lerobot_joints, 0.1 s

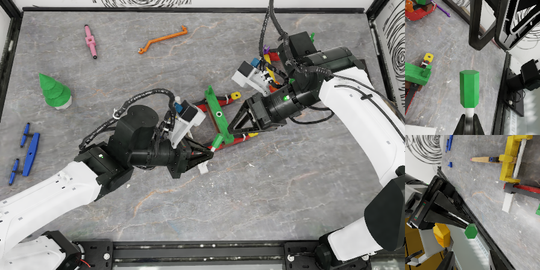R joints 18 96 82 -74 -53 -6, 252 -80 215, -23 77 -60, 30 -53 -79, 35. L joints -41 79 40 7 37 -17, 213 -19 169, 10 -90 -42, -75 -35 56, 7. Camera -7 5 853, 36 -2 -93, -1 -100 2
{"right_j1.pos": 17.6, "right_j2.pos": 96.3, "right_j3.pos": 82.1, "right_j4.pos": -74.2, "right_j5.pos": -53.2, "right_j6.pos": -5.8, "right_grip.pos": 38, "left_j1.pos": -41.4, "left_j2.pos": 78.8, "left_j3.pos": 39.8, "left_j4.pos": 6.8, "left_j5.pos": 37.4, "left_j6.pos": -17.4, "left_grip.pos": 8}

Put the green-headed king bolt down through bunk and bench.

{"right_j1.pos": 20.8, "right_j2.pos": 95.8, "right_j3.pos": 80.1, "right_j4.pos": -68.6, "right_j5.pos": -51.3, "right_j6.pos": -2.4, "right_grip.pos": 38, "left_j1.pos": -41.4, "left_j2.pos": 78.8, "left_j3.pos": 39.8, "left_j4.pos": 6.8, "left_j5.pos": 37.4, "left_j6.pos": -17.4, "left_grip.pos": 0}
